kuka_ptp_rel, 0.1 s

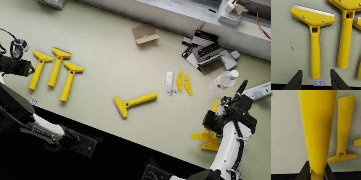R joints -13 100 75 -66 -1 -10, 301 -297 92, -1 3 -100, -6 -100 -3, 23. L joints 60 109 87 -64 9 48, 211 538 95, 18 -2 -98, 19 -98 6, 50. Camera 138 -24 932, 21 9 -97, 39 -92 0

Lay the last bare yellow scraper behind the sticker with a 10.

R: PTP_REL {A1 -4.58, A2 2.98, A3 3.55, A4 -1.23, A5 -0.35, A6 -4.93}
R: GRIP(0.0)
L: GRIP(49.9)
